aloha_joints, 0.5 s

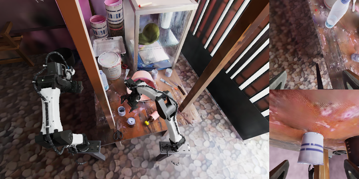R joints 40 125 101 -63 -34 87, 269 36 70, -33 45 -83, -74 -67 -7, 94. L joints 12 78 99 -83 7 12, 281 348 304, 48 -3 -88, -3 -100 1, 94. Camera -172 -15 973, 56 -1 -83, 1 -100 2
[0.209, 1.356, 1.725, -1.451, 0.126, 0.206, 1.00, 0.698, 2.183, 1.756, -1.106, -0.588, 1.519, 0.99]

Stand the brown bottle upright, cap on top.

[0.209, 1.356, 1.725, -1.451, 0.126, 0.206, 1.00, 0.702, 2.087, 1.738, -1.243, -0.512, 0.999, 1.00]
